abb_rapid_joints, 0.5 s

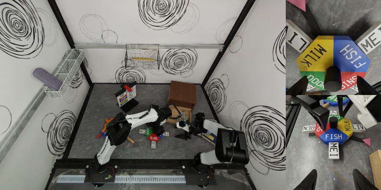R joints -9 83 36 -48 -58 -95, 204 -190 78, 8 84 -53, 99 -10 0, 60. L joints -58 121 100 -70 0 -7, 218 -35 67, -1 1 -100, -77 -64 0, 85. Camera -137 52 894, 64 -1 -77, 0 -100 1
T_ROB_R: MoveAbsJ [-8.6,83.1,35.8,-47.9,-58.0,-95.2], vmax, fine, tool0;
T_ROB_R: g_MoveTo 60.3;
T_ROB_L: MoveAbsJ [-58.4,121.3,99.9,-69.8,0.1,-7.3], vmax, fine, tool0;
T_ROB_L: g_MoveTo 85.1;

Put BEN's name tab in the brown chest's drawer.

T_ROB_R: g_MoveTo 60.5;
T_ROB_L: MoveAbsJ [-58.4,120.9,98.6,-68.3,-0.1,-7.2], vmax, fine, tool0;
T_ROB_L: g_MoveTo 67.6;
